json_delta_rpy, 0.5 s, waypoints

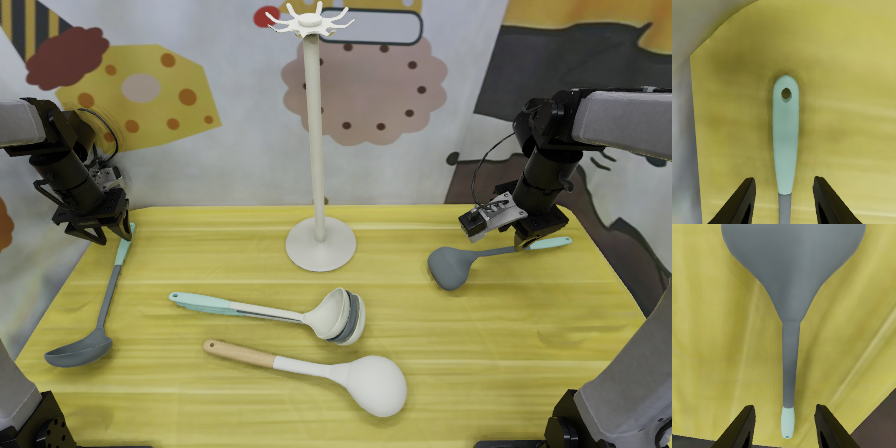R 333 -342 82, 4 -7 -100, 96 27 2, 44. L 377 394 40, 0 -3 -100, 15 -99 3, 44. Camera -55 -26 552, 67 -1 -75, -1 -100 0

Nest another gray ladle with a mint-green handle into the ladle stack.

{"right": {"position": {"x": -0.2, "y": 0.1, "z": 0.2}}, "left": {"position": {"x": -4.9, "y": -2.4, "z": -26.4}, "rotation": {"roll": -0.2, "pitch": 0.7, "yaw": 0.0}, "grip": 0.48}}
